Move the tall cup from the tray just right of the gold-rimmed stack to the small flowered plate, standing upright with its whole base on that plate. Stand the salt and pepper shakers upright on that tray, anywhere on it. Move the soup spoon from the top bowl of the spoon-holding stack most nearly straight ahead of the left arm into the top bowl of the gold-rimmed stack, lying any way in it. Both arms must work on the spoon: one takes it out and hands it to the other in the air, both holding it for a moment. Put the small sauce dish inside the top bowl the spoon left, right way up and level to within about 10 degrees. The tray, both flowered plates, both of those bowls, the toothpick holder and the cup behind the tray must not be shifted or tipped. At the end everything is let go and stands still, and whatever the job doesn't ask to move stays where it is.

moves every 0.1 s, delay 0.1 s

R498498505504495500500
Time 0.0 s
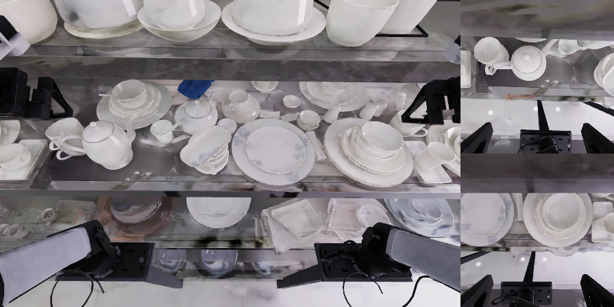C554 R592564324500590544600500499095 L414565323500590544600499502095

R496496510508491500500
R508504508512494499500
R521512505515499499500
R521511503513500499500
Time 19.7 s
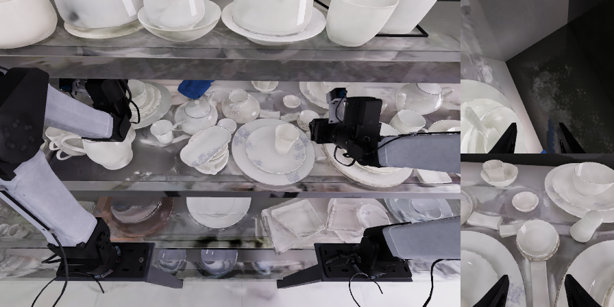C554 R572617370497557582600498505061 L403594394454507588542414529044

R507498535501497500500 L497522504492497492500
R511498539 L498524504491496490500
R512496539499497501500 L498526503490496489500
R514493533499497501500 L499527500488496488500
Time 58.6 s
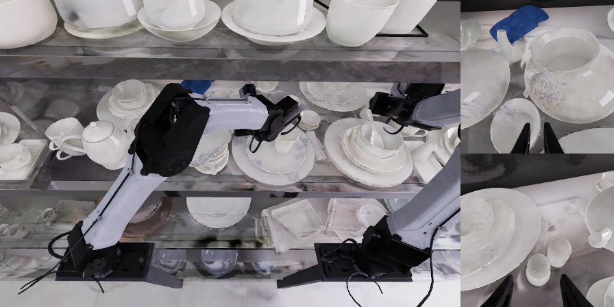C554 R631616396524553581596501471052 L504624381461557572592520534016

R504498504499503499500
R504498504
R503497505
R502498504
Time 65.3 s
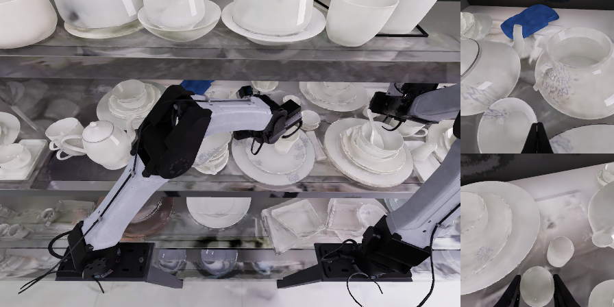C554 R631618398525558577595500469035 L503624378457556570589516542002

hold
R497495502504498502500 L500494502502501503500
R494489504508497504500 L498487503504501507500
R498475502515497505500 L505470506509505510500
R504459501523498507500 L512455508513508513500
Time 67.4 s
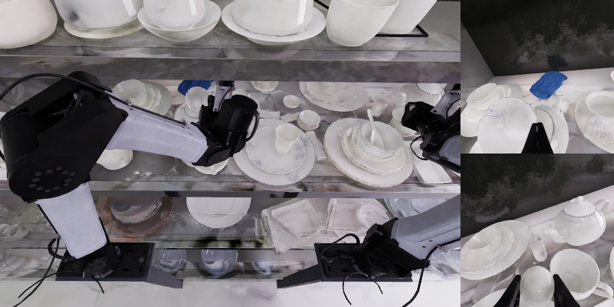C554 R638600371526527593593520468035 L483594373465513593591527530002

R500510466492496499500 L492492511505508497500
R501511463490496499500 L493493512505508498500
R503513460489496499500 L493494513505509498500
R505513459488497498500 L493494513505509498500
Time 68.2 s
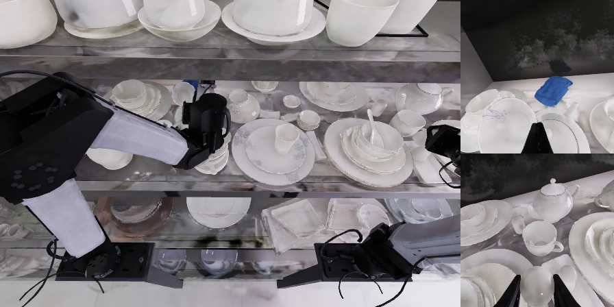C554 R644602349530540586593509464035 L473593376471510595593526526002

R520516468488501498500 L489496519505512497500
R522515477489501498500 L490496523505514496500
R525514485490501498500 L492496524505517496500
R523516495492500499500 L488497527504517496500
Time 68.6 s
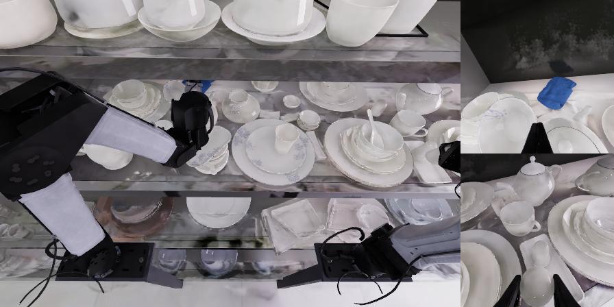C554 R651607338535549579591503458035 L465595381475510596594525522002

R519519501494500500500 L484499528503516496500
R515516504495500500500 L487498525503515496500
R514514506497500500500 L487498525502514496500
R514510509 L486499525501514495500
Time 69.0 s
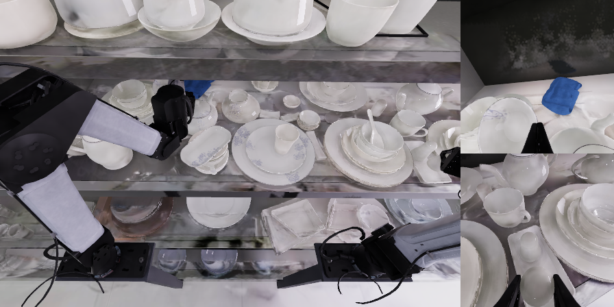C554 R655613337535555576590501457035 L455597388481512597596523516002

R513508510 L487499524501513496500
R511510509 L483501525499512495500
R509510510500499498500 L483501527498513495500
R507508509 L491499524499512495500
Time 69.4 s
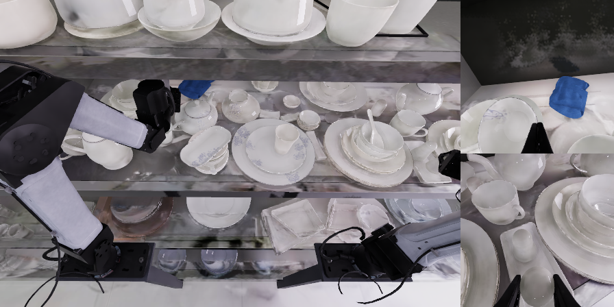C554 R657617338536557574590500456035 L445599394485515598597520511002

R504511508 L488498524498512495500
R504513507 L487501523496512495500
R501516505500499500500 L483503522495512494500
R498519503499499502500 L478502520494510494500
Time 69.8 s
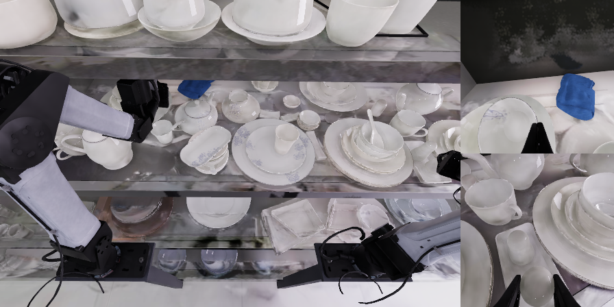C554 R658619339537556574590499456035 L436600399490521597598517506002

R497515503 L483503516494510494500
R498511504 L489502514494511495500
R499508504 L492500512495510495500
R498508504 L493498511496509495500
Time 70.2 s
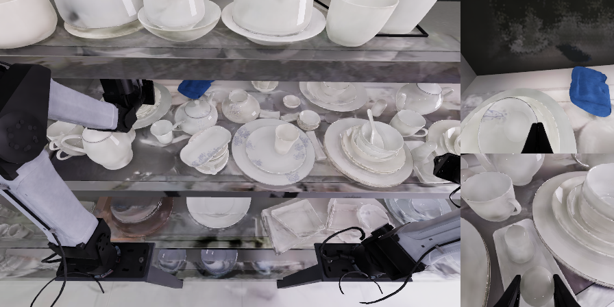C554 R658621338536557574590499456035 L426603402493531595599514503002

R498509504 L499495510499508496500
R498509503 L500494509500508496500
R498507502 L500492509501508496500
R499503502 L498491510501507496500
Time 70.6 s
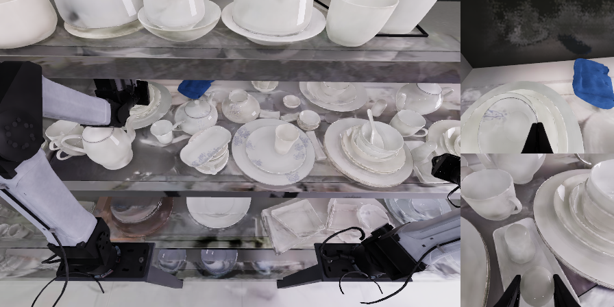C554 R658623339535558574590500457035 L423606402496538593599511500002

L499488510502506497500
L500488510503505498500
L500487510504505498500
L497486511504504498500
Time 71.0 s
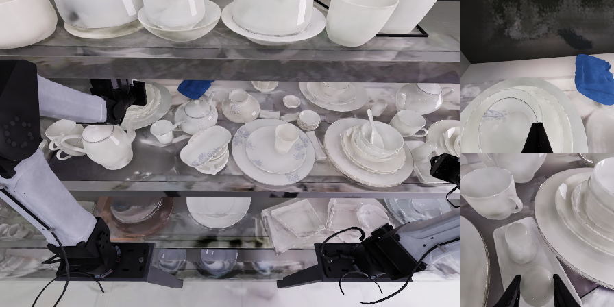C554 R658623339535558574590500457035 L421607402497541591600510499002

L496484511505504498500
L499484511505504498500
L502485511506505498500
L504484511506505498500
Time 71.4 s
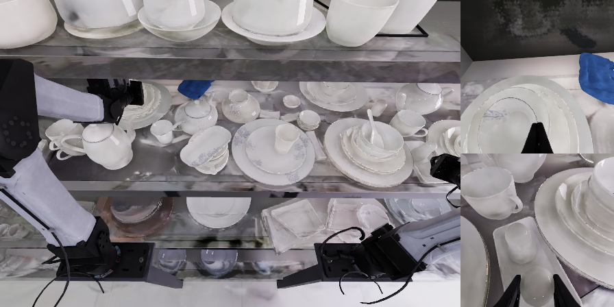C554 R658624339535558574590500457035 L419607402496543590600509500002

L504483511506505498500
L504483511506505499500
L504483511507505499500
L503486510506504499500
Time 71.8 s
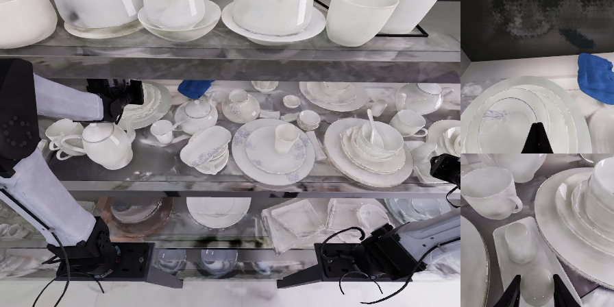C554 R658624339535558574590500457035 L419606403498542591600508499002

L503491507504503499500
L502496504503502500500
L501500503
L500504501
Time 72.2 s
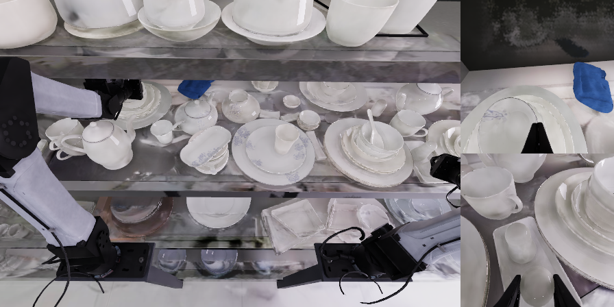C554 R658624339535558574590500457035 L420602405501537593600507496002

L499506500
L499507499
L499505499
L499504499
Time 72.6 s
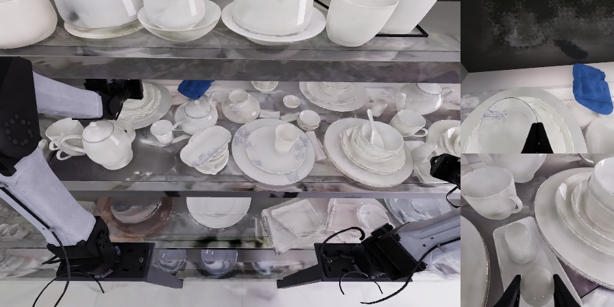C554 R658624339535558574590500457035 L420602405501537593600507496002

L499503499
L499503499
L499503499
L500502499
R500500500500500500532 L500502499
R500500500500500500532 L500502499
R500500500500500500520 L500502499
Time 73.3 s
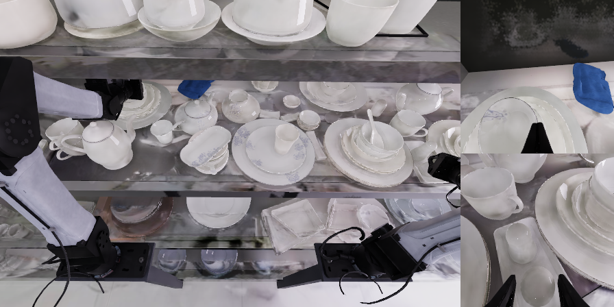C554 R658623340535557574590500457056 L420603405501537593600508496002

L500502499
L500502499
L500502499
R494501497499498502500 L501504498498501499500
R488502494498496504500 L502507497497502499500
R484493484498497505500 L499509496495502499500
R482482476498498504500 L496513496493502499500
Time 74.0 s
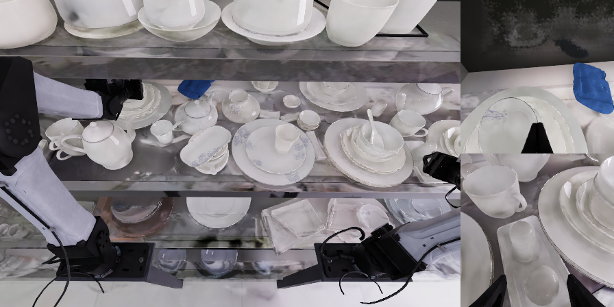C554 R655624339531559575592502460066 L420603405501537593600508496002

R487471472 L494514496492502499500
R490471473499500502500 L495512497493502499500
R492476478498500504500 L497510499494502499500
R496475482498500504500 L498507501495502499500
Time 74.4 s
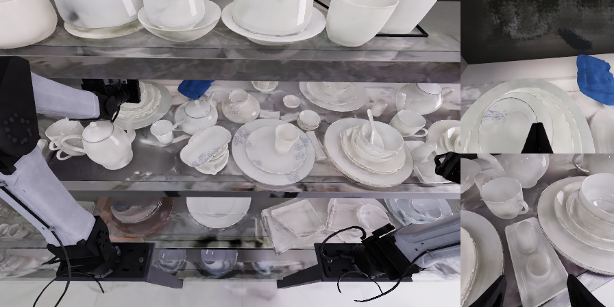C554 R655614333533557575591500459066 L417607404501543590600507495002

R499473485499500503500 L499505502496502499500
R499474485 L499502502497502499500
R497484489499500503500 L500498503498502499500
R496487490499500503500 L500498503498502499500
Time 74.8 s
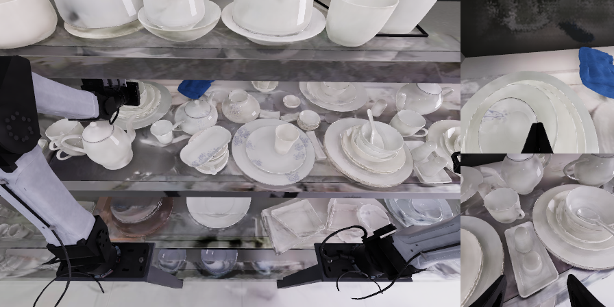C554 R656605329534557575591500459066 L416610403502547588600507495002

R496487491499500503500 L500498503
R498486491 L500498502
R499484492 L500499502
R498487492 L500499502499502499500
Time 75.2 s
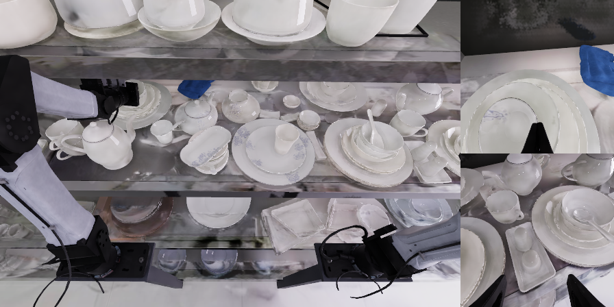C554 R657602327533558574591501459066 L416611403502548588600506494002

R498488492 L500500502
R498490493500501500500 L501499502
R498489494 L501499502
R499489495 L501499502499501499500
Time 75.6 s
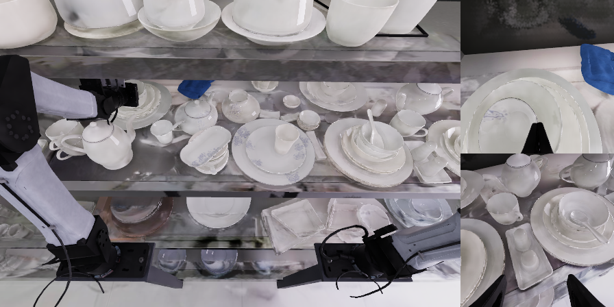C554 R657599326533558574591501459066 L415611403502548588600506494002

R501488494500501499500 L501499502
R501489494 L501499502
R499492495 L501498502
R498494496 L501498502
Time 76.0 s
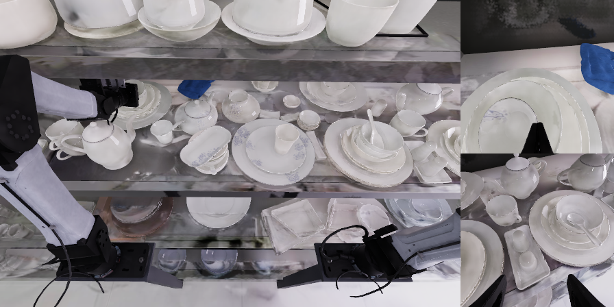C554 R658597326534558574591500458066 L415612403502549587600506494002

R498494496 L500498502
R498494496 L500497502
R498494496 L500498501
R498495497
